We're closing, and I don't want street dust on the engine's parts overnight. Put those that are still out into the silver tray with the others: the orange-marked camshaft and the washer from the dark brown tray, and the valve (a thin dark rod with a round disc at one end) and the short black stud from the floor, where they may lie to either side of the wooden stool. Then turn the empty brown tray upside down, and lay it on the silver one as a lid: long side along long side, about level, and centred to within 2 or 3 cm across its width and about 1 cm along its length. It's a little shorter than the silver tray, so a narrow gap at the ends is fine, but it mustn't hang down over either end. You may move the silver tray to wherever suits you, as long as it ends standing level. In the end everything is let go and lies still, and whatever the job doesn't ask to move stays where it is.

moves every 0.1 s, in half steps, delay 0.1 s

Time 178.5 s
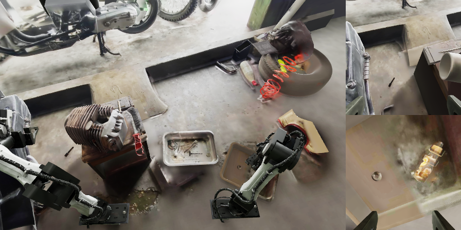C555 R616770349509599505560498420064 L354668354497556582600498505094

R542502475495556522500
R536512476495550522500
R525520480495544520500
R511522483495532518500
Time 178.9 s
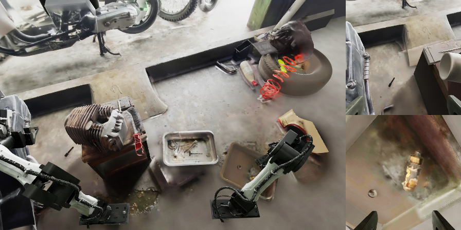C555 R626770347506600504537501407064 L354668354497556582600498505094

R503522488497524516500
R500520494499516512500
R502520498499514510500
R504518500502512506500
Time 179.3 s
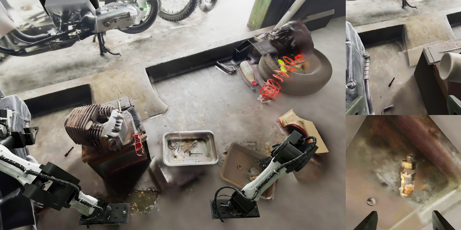C555 R629774345504600502527501404064 L354668354497556582600498505094

R506514504502510504500
R504514504502508504500
R500516502502506504500
R498518500500504504500
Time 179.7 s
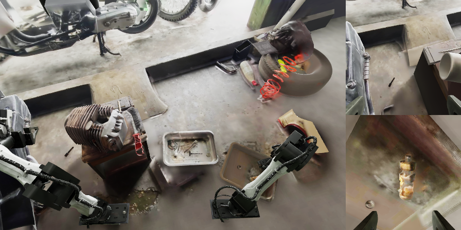C555 R629776344503600502524501403064 L354668354497556582600498505094

R498514500
R498510500
R496508500500504506500
R496508500500504506500
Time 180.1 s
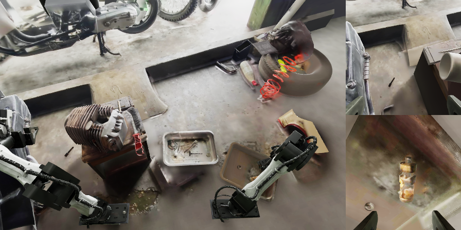C555 R629777345503600502524501403064 L354668354497556582600498505094

R494506500500504506500
R496506500500504506500
R496504500500504506500
R496504500500504506500
R496504500500504506500
R496506500500504506500
R496506500500504506500
R498504500
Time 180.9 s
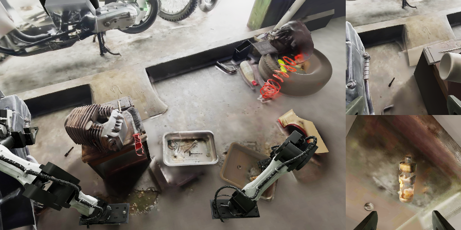C555 R629777345503600502524501403064 L354668354497556582600498505094

hold
hold
hold
R496502498
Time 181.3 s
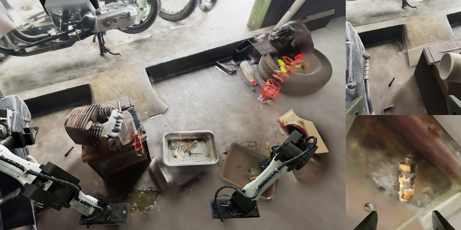C555 R629778345503600502524501403064 L354668354497556582600498505094

R494502498
R492502495
R492502495
R492502495
R496516498500502506500
R500532500499506508500
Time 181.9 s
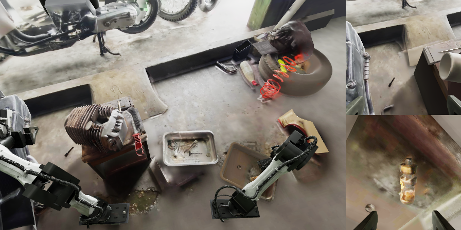C555 R630778345503600502523501403064 L354668354497556582600498505094

R498558500499506508500
R498568500502504506500
R500560504
R507548509
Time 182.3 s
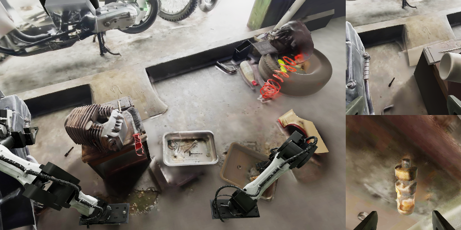C555 R628787343497600499521500402064 L354668354497556582600498505094

R515538515506502494500
R515532515506500494500
R511530511504500494500
R507524509
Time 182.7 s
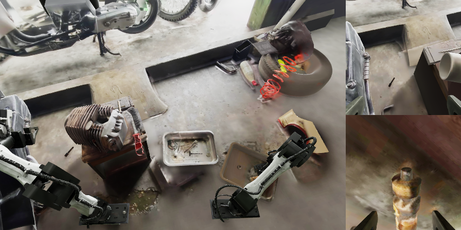C555 R628794344497600500520501402064 L354668354497556582600498505094

R507522509
R507516509
R507514509
R506514506
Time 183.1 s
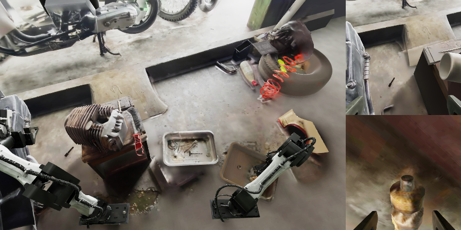C555 R628797344497600500520501402064 L354668354497556582600498505094

R504510506
R504508506
R502502502
R500500500500498498500
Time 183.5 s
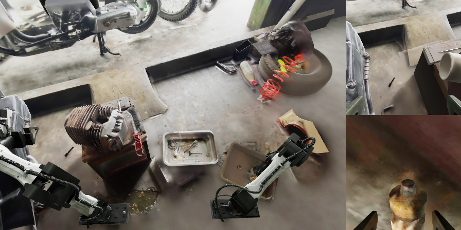C555 R629798344498600501520501402064 L354668354497556582600498505094

hold
hold
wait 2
R498500498500498498460
R498500498500498498460
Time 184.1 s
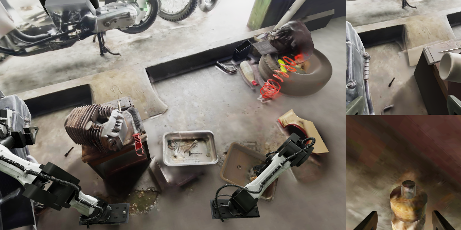C555 R629798344498600501520501402055 L354668354497556582600498505094

R496500498500498500460
R496500500500498500474
R496500500500498500475
R496500498500498500475
